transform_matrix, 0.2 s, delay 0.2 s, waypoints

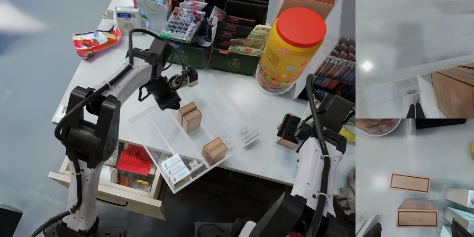R 293 -374 119, 47 -20 -86, -37 -93 1, 72. L 402 -29 44, -8 -45 -89, -87 -40 28, 0. Camera -21 -42 860, 42 1 -91, 2 -100 0
right matrix: 0.797 -0.374 0.473 0.293 -0.318 -0.927 -0.197 -0.374 0.513 0.007 -0.859 0.119; gripper: 0.072
left matrix: 0.483 -0.872 -0.080 0.402 -0.797 -0.400 -0.452 -0.029 0.362 0.282 -0.888 0.044; gripper: 0.000

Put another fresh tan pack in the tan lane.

right matrix: 0.796 -0.384 0.467 0.292 -0.327 -0.923 -0.202 -0.373 0.509 0.008 -0.861 0.116; gripper: 0.073
left matrix: 0.490 -0.865 -0.110 0.399 -0.826 -0.420 -0.377 -0.014 0.280 0.275 -0.920 0.019
